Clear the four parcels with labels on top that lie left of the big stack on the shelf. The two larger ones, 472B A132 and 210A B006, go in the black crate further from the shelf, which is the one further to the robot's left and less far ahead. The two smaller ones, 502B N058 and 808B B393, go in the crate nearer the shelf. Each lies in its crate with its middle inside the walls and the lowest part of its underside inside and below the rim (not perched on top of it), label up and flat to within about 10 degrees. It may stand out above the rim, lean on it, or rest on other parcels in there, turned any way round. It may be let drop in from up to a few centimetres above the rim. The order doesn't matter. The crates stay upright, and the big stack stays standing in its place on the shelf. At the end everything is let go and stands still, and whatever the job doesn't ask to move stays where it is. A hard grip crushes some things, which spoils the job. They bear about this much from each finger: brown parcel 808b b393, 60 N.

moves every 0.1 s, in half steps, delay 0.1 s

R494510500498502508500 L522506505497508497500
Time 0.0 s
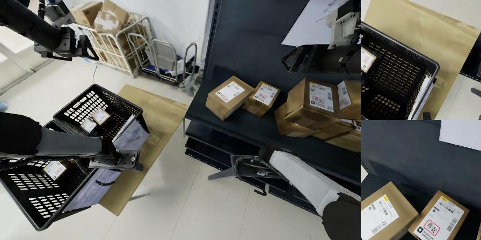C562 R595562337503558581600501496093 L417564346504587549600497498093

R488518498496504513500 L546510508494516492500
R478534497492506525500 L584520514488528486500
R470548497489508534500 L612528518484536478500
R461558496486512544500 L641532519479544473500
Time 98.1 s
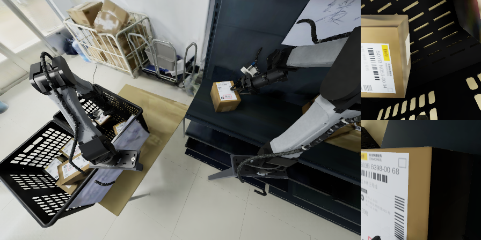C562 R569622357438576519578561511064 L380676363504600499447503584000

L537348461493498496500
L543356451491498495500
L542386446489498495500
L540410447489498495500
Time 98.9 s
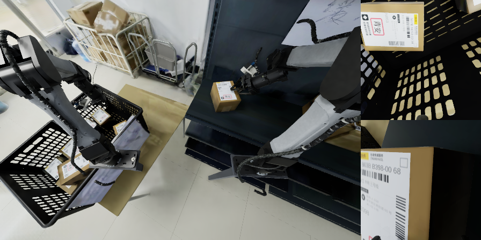C562 R569622357438576518578561512064 L386648358504600497446505584000

L510488482
L509490484
L508488488
L504488495
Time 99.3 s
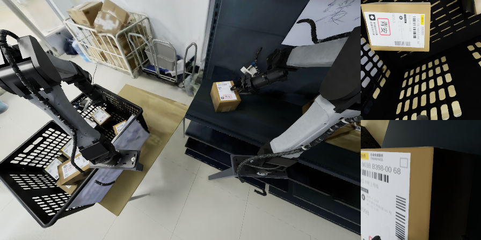C562 R569622357438576518578561512064 L387648356505600495446507584000

L503492499
hold
hold
hold
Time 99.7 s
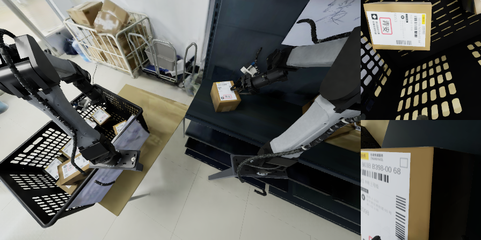C562 R569622357438576518578561512064 L387647356505600495446507584000

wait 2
R496500499504492499500 L520498504499508496514
R495498496509484499500 L539494508500514494506
R495498496509484499500 L577488514500526485505
R494498498509488499500 L605480518500534481500
R496498501506492500500 L636472520500546475507
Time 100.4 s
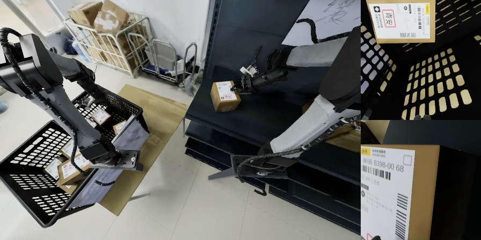C562 R569622357438576517578560517064 L397646357508599494455509589005

R496498501504494499500 L657466520501552471506
R496498501 L667460521504556468509
R496498501 L668456525506556466506
R496498501 L666452527508554467509
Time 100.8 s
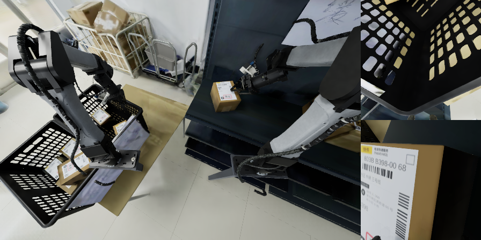C562 R569622357438576517578559519064 L423642359519597488484515598016

R496498501 L666450525509554465506
R496498501 L668454519511554466509
L668458513509554465506
L668464506509554465511
